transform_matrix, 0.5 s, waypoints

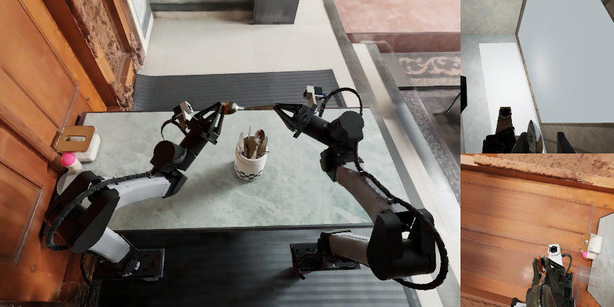R 335 -146 345, 51 85 14, 20 4 -98, 4. L 332 13 348, 65 -63 44, -26 35 90, 26. Camera -132 10 892, 51 -3 -86, -4 -100 1
right matrix: 0.835 0.203 0.512 0.335 -0.529 0.037 0.848 -0.146 0.153 -0.979 0.138 0.345; gripper: 0.004
left matrix: 0.715 -0.264 0.647 0.332 0.696 0.352 -0.625 0.013 -0.063 0.898 0.436 0.348; gripper: 0.026

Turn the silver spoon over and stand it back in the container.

right matrix: 0.836 0.201 0.511 0.334 -0.528 0.037 0.849 -0.145 0.151 -0.979 0.137 0.344; gripper: 0.000
left matrix: 0.715 -0.253 0.652 0.334 0.696 0.343 -0.631 0.011 -0.064 0.905 0.421 0.343; gripper: 0.000
